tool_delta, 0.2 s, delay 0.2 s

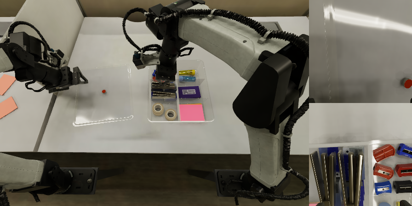R 28 441 323, -13 99 2, 3 -2 100, 74. L -335 481 309, 24 93 29, 95 -28 13, 94. Camera 548, -1 91 42, 100 1 0

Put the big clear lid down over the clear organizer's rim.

R568494487501519575520 L500500500500500500501
